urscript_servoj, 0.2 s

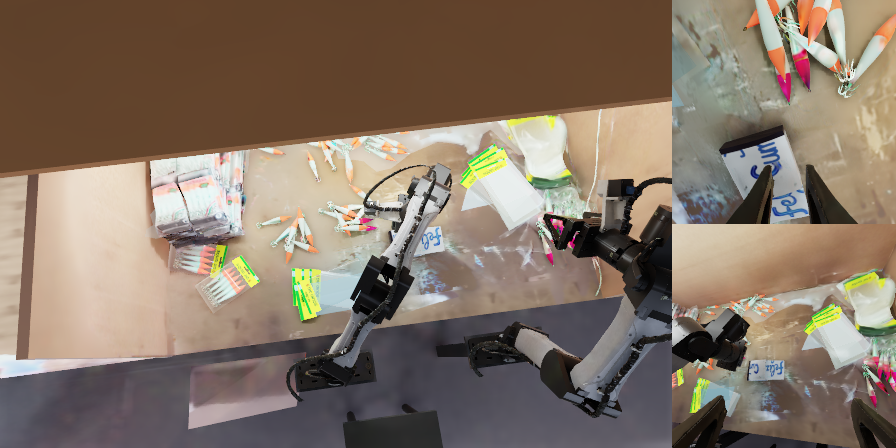R joints -27 73 116 -94 -31 -9, 232 -254 414, 72 20 -66, 1 -96 -28, 93. L joints -36 126 112 -80 -13 -111, 353 21 93, 8 23 -97, 96 -26 2, 26. Camera 37 226 1239, 28 -4 -96, -13 -99 0
servoj([-0.4766, 1.2658, 2.0260, -1.6377, -0.5353, -0.1633]) # right
rq_move(0) # right
servoj([-0.6347, 2.1995, 1.9501, -1.3991, -0.2344, -1.9453]) # left
rq_move(184) # left

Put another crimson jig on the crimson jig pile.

servoj([-0.5518, 2.1911, 1.8672, -1.3574, -0.2680, -1.9653]) # left
